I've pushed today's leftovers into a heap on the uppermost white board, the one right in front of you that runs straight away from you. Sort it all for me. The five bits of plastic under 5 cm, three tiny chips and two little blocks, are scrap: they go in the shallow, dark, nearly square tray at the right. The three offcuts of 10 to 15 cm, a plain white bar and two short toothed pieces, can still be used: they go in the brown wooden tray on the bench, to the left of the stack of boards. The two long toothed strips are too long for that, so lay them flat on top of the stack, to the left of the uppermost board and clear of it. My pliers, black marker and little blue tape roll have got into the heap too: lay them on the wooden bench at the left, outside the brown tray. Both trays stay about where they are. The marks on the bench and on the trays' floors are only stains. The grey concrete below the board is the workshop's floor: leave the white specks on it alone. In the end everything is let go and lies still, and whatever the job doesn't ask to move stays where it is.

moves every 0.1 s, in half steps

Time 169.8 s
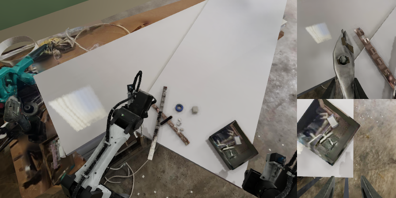C560 R593664267525585547588501453042 L483675339489576564598499518026

L428460477516496491490
L442458483517498493490
L442458481517498493490
L441462479517498493490
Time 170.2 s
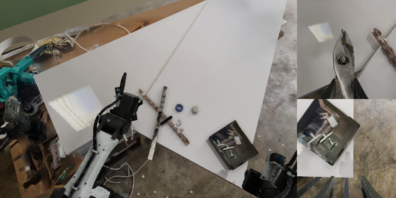C560 R593664267525585547588501453042 L472674335487576563598499522026

L426468473515496493490
L443464478515498493490
L445462479515500495490
L444468476513500496490
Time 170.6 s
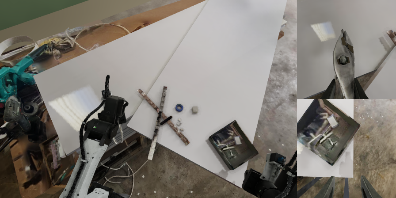C560 R593664267525585547588501453042 L460673332484576563596498526026

L429476468511498496490
L445474473513500496490
L447474471513502496490
L447476471511504496490
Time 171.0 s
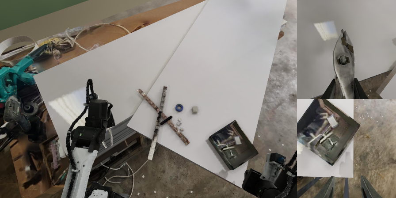C560 R593664267525585547588501453042 L448672327482576562595498531026

L433480467510500499490
L454478475510502499490
L460480473510506499490
L453482471510506499490
